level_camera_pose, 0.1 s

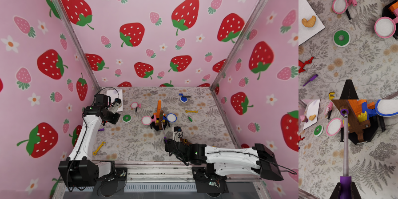R 103 758 283, -42 63 65, 87 49 10, 15. L -216 682 403, 22 89 40, 90 -2 -44, 0. Camera 886, -1 78 63, 100 1 0
R526690321458563565587549510015 L446671351522589540590498456000

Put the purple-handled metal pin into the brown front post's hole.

R525689322457562566587549510000
